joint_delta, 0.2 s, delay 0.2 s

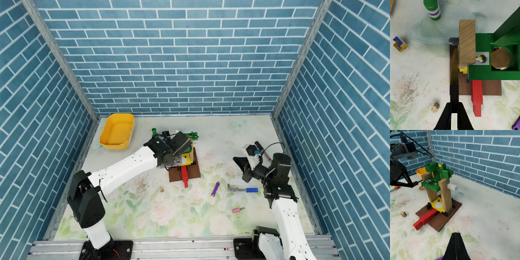R joints -10 50 32 -7 -52 -20, 283 -221 226, 68 68 -27, 70 -71 -2, 0. L joints -47 103 92 -62 -24 -53, 321 60 173, 48 8 -87, 16 -99 0, 9. Camera -126 -45 914, 64 -1 -77, -2 -100 0

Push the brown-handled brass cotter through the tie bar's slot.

R501497500498498501500 L508505503501514513491
